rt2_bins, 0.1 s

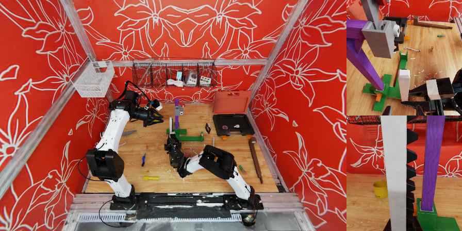R 348 80 127, 99 13 3, 13 -99 -2, 18. L 341 133 294, 14 -85 -50, -99 -14 -3, 27. Camera -138 59 881, 65 1 -76, 0 -100 -1

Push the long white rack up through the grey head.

0 128 128 128 127 128 128 255 128 128 128 128 128 128 183
